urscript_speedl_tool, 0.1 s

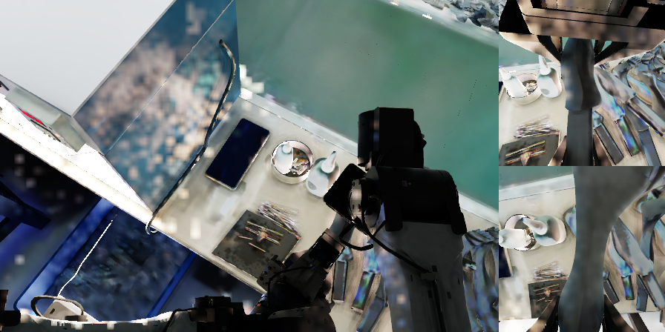R 166 579 190, 10 95 28, 78 10 -62, 40. L 108 607 117, 56 47 68, 77 1 -64, 23. Camera 756, 0 91 41, 100 0 0

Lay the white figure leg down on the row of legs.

speedl(in_tool([-0.001, 0.005, 0.001, 0.00, 0.00, 0.00]), a=5) # right
rq_move(255) # right
speedl(in_tool([0.000, 0.000, 0.000, 0.00, 0.00, 0.00]), a=5) # left
rq_move(254) # left
